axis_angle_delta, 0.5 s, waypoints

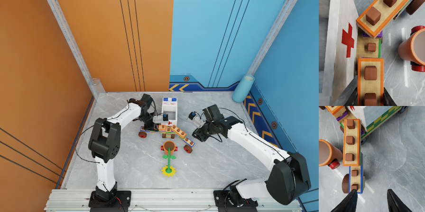R 293 -140 141, 35 35 -87, 73 -68 2, 45. L 354 77 95, 0 -49 -87, -100 4 -2, 31. Camera -135 58 871, 65 1 -76, 0 -100 -1

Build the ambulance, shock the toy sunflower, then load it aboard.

right position: 0.0 0.0 0.0; rotation: 0.54 0.73 0.42 0.1; gripper: 4.6
left position: -1.0 1.5 -2.2; rotation: 0.94 0.34 -0.05 11.6; gripper: 0.0
